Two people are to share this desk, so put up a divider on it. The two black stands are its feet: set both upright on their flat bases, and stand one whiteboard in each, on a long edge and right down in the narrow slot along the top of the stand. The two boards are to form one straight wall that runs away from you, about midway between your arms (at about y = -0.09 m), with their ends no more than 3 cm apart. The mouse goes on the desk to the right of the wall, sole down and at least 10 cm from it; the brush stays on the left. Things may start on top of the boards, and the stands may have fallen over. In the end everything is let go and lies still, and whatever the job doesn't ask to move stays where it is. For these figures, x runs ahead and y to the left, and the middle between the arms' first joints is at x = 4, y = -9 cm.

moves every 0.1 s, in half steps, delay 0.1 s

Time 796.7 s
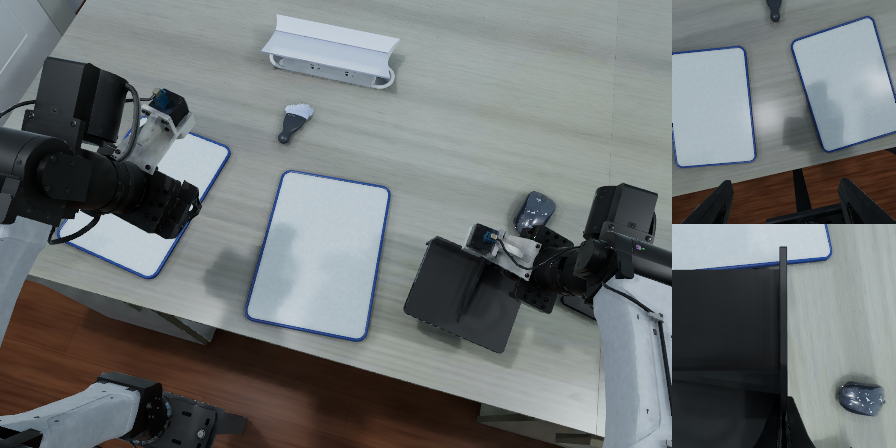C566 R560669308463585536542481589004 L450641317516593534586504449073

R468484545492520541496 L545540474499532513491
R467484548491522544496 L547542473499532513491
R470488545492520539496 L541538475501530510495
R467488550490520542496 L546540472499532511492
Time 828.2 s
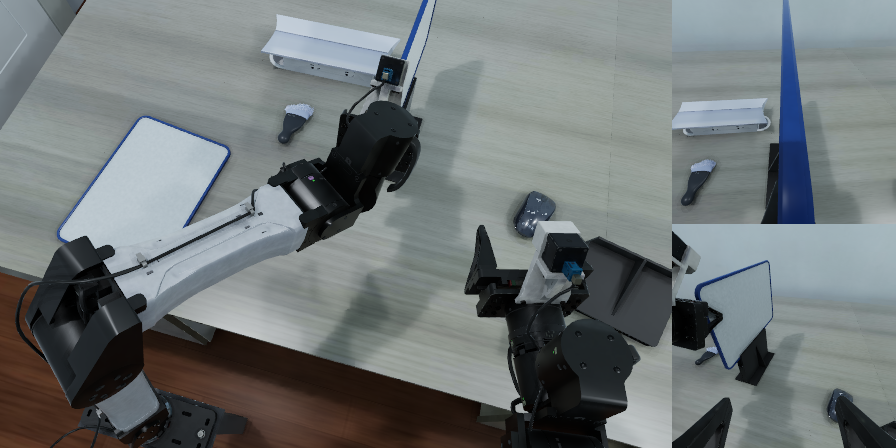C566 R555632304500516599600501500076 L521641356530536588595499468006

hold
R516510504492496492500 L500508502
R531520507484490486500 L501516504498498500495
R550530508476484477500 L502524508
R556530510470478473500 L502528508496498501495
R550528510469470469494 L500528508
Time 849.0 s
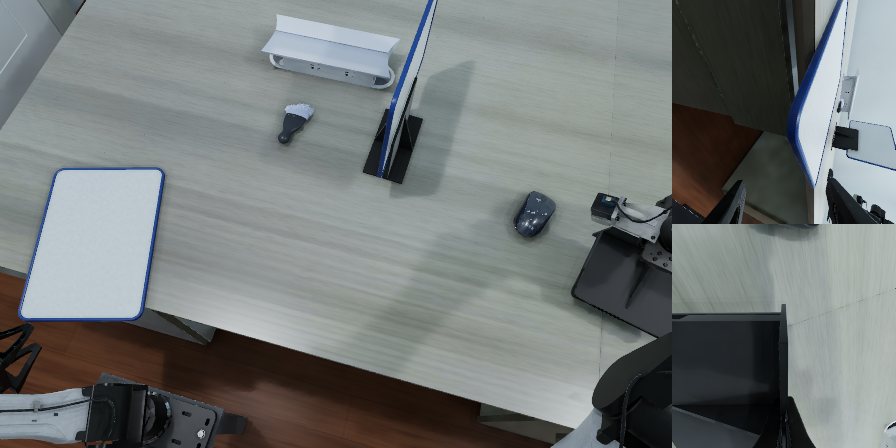C566 R621675316513596525548472583004 L375702285542543580523410537060

R413446500518518522496
R412470504512520530496
R406498497502522541496
R401514492496522549496
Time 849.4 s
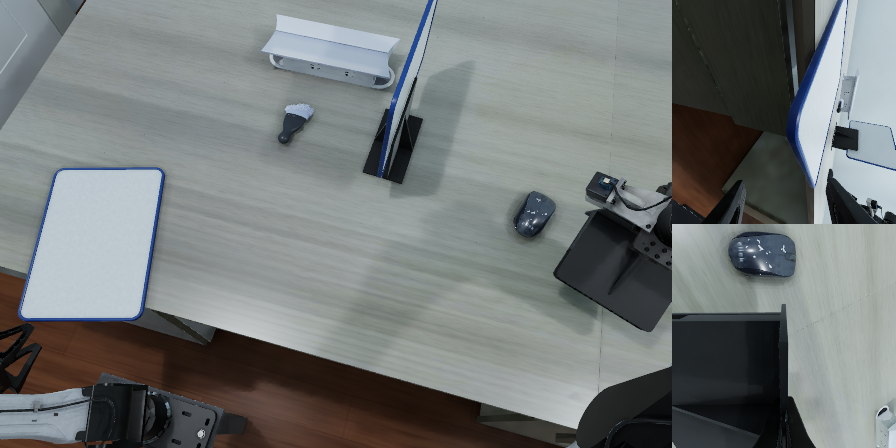C566 R609662318509593535556467575004 L375702285542543580523410537060

R416520488493518543496
R412516488491518546496
R406512487490520550496
R423512491492516541496
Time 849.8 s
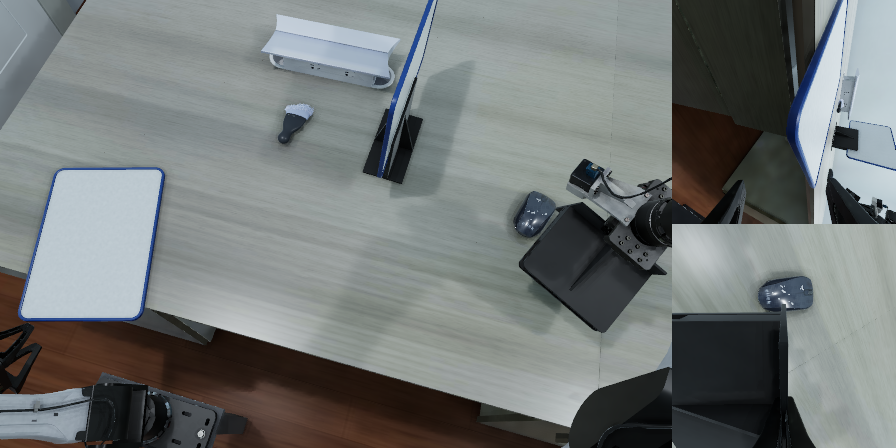C566 R598662317494594532568480571004 L375702285542543580523410537060

R415510491491516546496
R409510492490518550496
R397512492488520557496
R388514490487520561496
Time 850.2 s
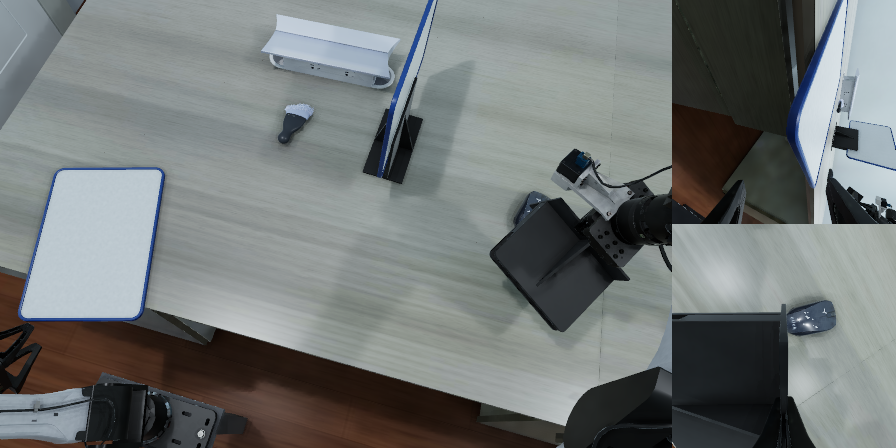C566 R587662317480593532575494565004 L375702285542543580523410537060

R385516488483520562496
R387516488483520564496
R390514489483520564496
R390514489482520567496
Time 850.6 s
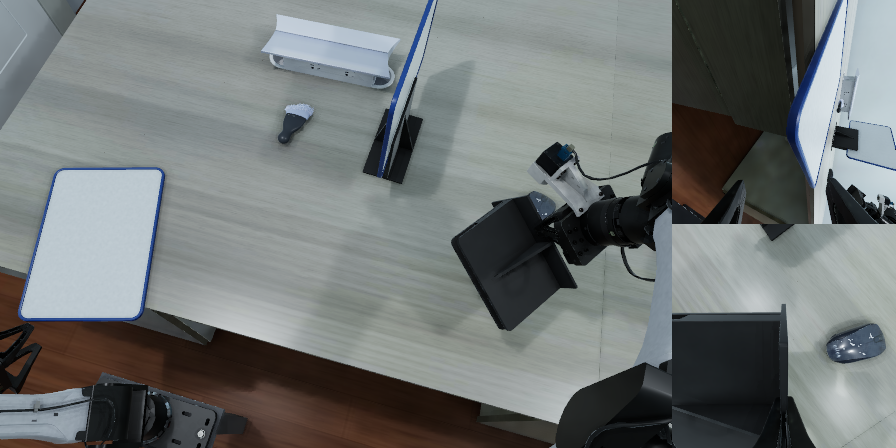C566 R572663316460587528579517559004 L375702285542543580523410537060

R391510493482520567496
R391508495484520566496
R392506497483520564496
R392504499485522564496
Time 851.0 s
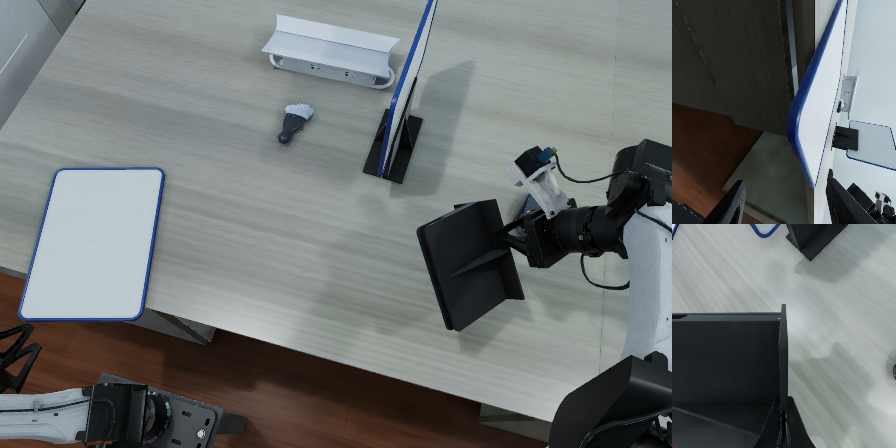C566 R558666315441577525576542549004 L375702285542543580523410537060

R396502504485522564496
R398502504486522566496
R401502507486522566496
R401504509483522564496
